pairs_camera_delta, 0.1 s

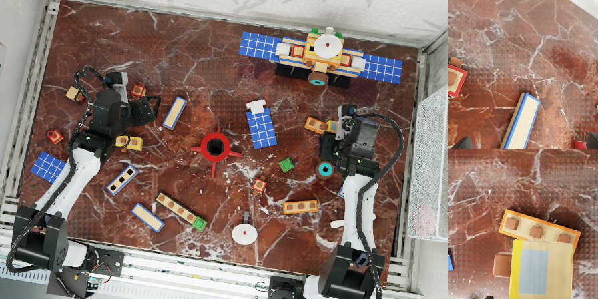R 283 -28 1280, -14 -32 94, 98 10 18, 44. L -210 -126 1274, 43 -48 76, 84 -10 -54, 76. Camera 1361, 0 -17 -98

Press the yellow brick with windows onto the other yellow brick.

R: position x=-80 y=+0 z=-14 rotation rx=-2.5 ry=-11.7 rz=-6.5 grip=-44 | L: position x=+73 y=+6 z=-4 rotation rx=-20.6 ry=+15.1 rz=+2.0 grip=-7
